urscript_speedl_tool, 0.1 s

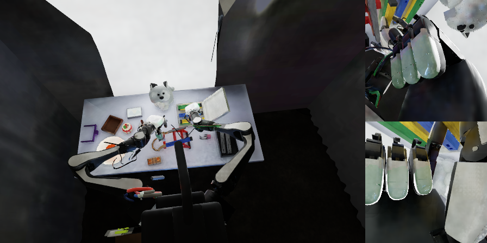R 45 1247 693, -37 93 -7, 12 -3 -99, 20, tips 30 89 68, 35 45 74, 15 70 -3, 30 67 -19, 44 66 -31. L -126 1117 539, 37 93 -4, 12 0 99, 69, tips 4 -123 87, 4 -29 91, 16 -80 19, 36 -79 13, 54 -79 7. Camera 1281, -1 88 48, 100 1 0

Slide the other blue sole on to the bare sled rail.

speedl(in_tool([-0.002, -0.004, -0.005, -0.03, 0.02, -0.02]), a=5) # right
rq_move(255) # right
set_thumb([0.000, 0.000, 0.000]) # right
set_index([0.000, 0.000, 0.000]) # right
set_middle([0.000, 0.000, 0.000]) # right
set_ring([0.000, 0.000, 0.000]) # right
set_little([0.000, 0.000, 0.000]) # right
speedl(in_tool([0.000, 0.000, 0.000, 0.00, 0.00, 0.00]), a=5) # left
rq_move(62) # left
set_thumb([0.000, 0.000, 0.000]) # left
set_index([0.000, 0.000, 0.000]) # left
set_middle([0.000, 0.000, 0.000]) # left
set_ring([0.000, 0.000, 0.000]) # left
set_little([0.000, 0.000, 0.000]) # left
